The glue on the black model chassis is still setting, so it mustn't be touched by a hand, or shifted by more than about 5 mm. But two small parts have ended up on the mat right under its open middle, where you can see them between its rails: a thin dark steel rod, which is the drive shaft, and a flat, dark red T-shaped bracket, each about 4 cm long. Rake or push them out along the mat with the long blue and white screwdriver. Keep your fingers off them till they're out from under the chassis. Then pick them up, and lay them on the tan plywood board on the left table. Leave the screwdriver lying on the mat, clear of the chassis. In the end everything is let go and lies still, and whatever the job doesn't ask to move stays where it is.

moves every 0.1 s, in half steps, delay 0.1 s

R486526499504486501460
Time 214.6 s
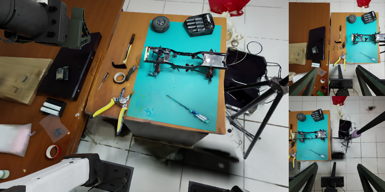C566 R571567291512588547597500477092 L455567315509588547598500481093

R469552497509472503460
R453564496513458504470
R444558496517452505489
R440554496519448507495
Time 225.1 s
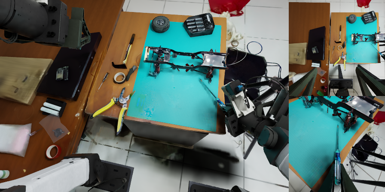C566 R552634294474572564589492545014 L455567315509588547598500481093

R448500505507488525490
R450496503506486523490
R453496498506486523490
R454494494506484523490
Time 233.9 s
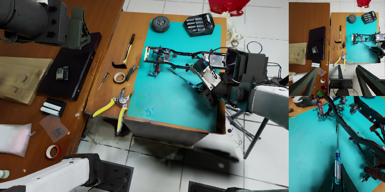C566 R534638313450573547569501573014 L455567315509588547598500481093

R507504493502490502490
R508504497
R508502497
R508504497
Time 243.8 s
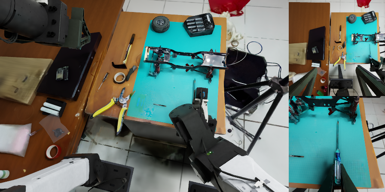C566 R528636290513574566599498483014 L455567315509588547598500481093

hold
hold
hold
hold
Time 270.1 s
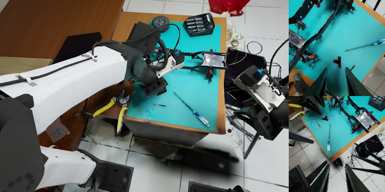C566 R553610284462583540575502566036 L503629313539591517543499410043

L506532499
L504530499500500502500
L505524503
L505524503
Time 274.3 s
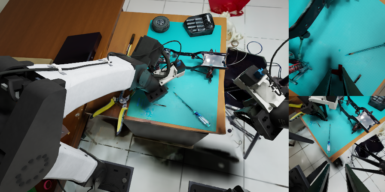C566 R553610284462583540575502566036 L504639311538592515542497409025

L496434513508496497500
L493408528515492493500
L492384544520490488500
L485374553524488486500
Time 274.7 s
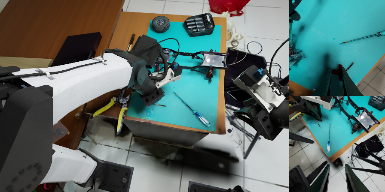C566 R553610284462583540575502566036 L499634307532594509545493411025

L478376551524486486500
L464394547522482488500
L451406545522476488500
L439424545523472490500
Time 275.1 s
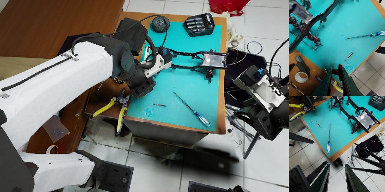C566 R553610284462583540575502566036 L491623309531594514555494417025

L433434544523468492500
L430448541521468492500
L425460534519468495500
L421468526515470495500
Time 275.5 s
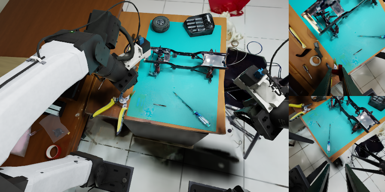C566 R553610284462583540575502566036 L478618314529593524570497429025

L419472525514470498500
L419472525516472497500
L419472525516472497500
L419472525516474499500
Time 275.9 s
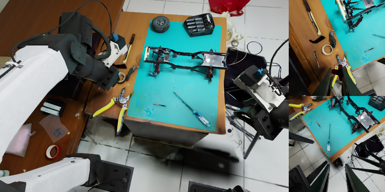C566 R553610284462583540575502566036 L463618316523593528583496445025

L419472525516474499500
L419472525516476499500
L419472526516476501500
L420472528516476501500
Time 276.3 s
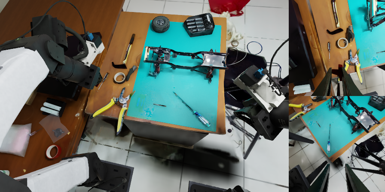C566 R553610284462583540575502566036 L451618317518593532591496460025

L418472531514476501500
L413472536515476503500
L412466542517476503500
L408462545519476505500
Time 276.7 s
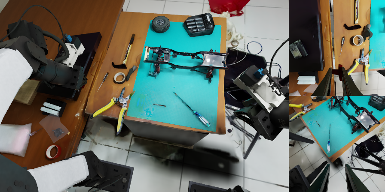C566 R553610284462583540575502566036 L436619317512594533598495479025

L406462545519474507500
L404462543519474507500
L402464542518472507500
L398464542518470509500
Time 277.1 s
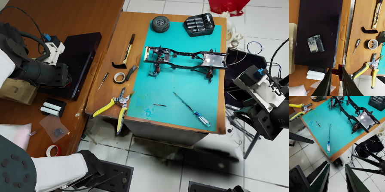C566 R553610284462583540575502566036 L424619318507594535600495493025

L398464542518470509500
L396462541516468509500
L395462539516468509500
L393462539516468511500
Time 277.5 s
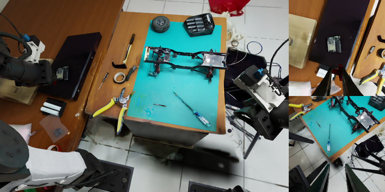C566 R553610284462583540575502566036 L408619321499593536599496512025

L391464538514466512500
L391464536514466512500
L388464534514466512500
L388464534514466512500
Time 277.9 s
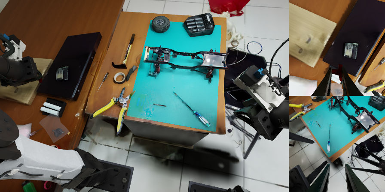C566 R553610284462583540575502566036 L394619323492593535595497530025

L388462534512466512500
L388464532512462512500
L389466528510458512500
L393476525510464510500
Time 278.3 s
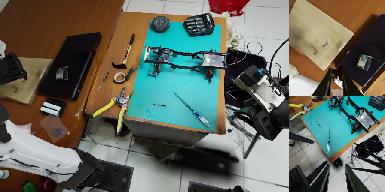C566 R553610284462583540575502566036 L381619326485593533589498545025

L396484522510470510500
L422500518510480510500
L446512516510488510500
L465516518510494510500
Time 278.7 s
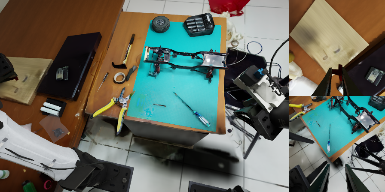C566 R553610284462583540575502566036 L369623327480593531581498558025

L476524514508498509500
L483530507505498507500
L485528507505500507500
L485520509505500507500
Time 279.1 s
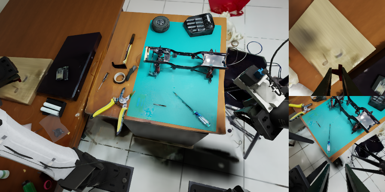C566 R553610284462583540575502566036 L367630328478592531580499560025

L483514509507500507500
L484510511507500507500
L484508511507500507500
L484504511507500507500
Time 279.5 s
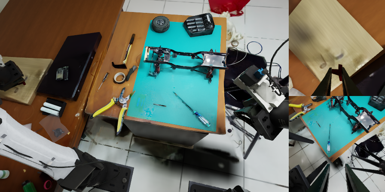C566 R553610284462583540575502566036 L368634328478592531580499560025

L483504509507500507500
L482504511507500507500
L482504511507500507500
L484500511505500507500
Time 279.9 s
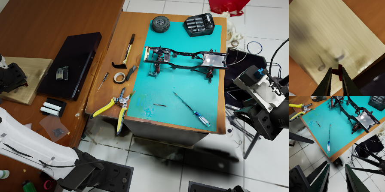C566 R553610284462583540575502566036 L368637328478592531580499560025

L484492511505500507500
L482486511507500507500
L482484511507500507500
L482486513507502507500
L482486513507502507500
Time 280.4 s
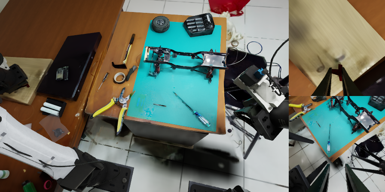C566 R553610284462583540575502566036 L367638328478592531580499560025

L484486511507502507500
L487488506505500505500
L492490503
L495492505
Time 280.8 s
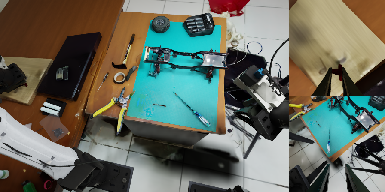C566 R553610284462583540575502566036 L366637329476591533580500560025

L497492505
L497492505
L497492505
L498494502
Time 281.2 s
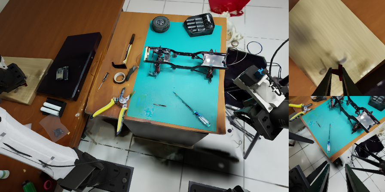C566 R553610284462583540575502566036 L365637329475591533580500560025

L498494502
L498494502
L498494502
L498494502
L498494502
L498494502
L498494502
L498494502
L500496502
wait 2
L500498500500502500530
L500498500500502500530
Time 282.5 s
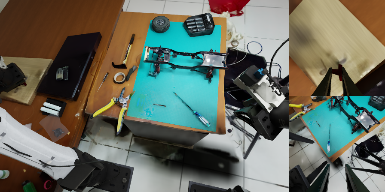C566 R553610284462583540575502566036 L365637329475591533580500560038

L500498500500500500516
hold
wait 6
L500486500
L500472500
